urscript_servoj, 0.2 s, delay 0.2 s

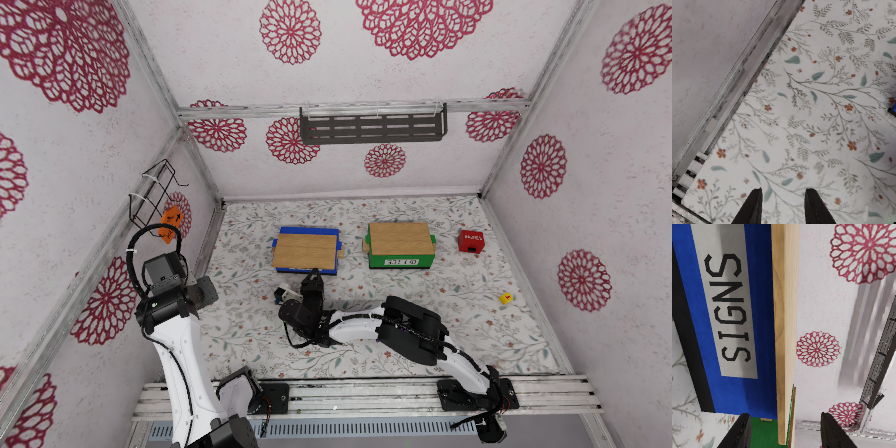R joints 70 134 87 15 73 -58, 323 133 99, 99 -7 -14, 14 -2 99, 43. L joints 30 56 63 -63 0 -1, 208 421 225, 50 26 -83, 49 -87 1, 29. Camera -115 52 888, 64 1 -77, -2 -100 -3
servoj([1.2294, 2.3472, 1.5117, 0.2585, 1.2678, -1.0074]) # right
rq_move(138) # right
servoj([0.5164, 0.9756, 1.1028, -1.1048, 0.0085, -0.0113]) # left
rq_move(176) # left

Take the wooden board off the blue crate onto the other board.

servoj([1.2296, 2.3539, 1.5108, 0.2601, 1.2703, -1.0081]) # right
rq_move(137) # right
servoj([0.5137, 0.9674, 1.1051, -1.1009, -0.0031, -0.0157]) # left
rq_move(177) # left
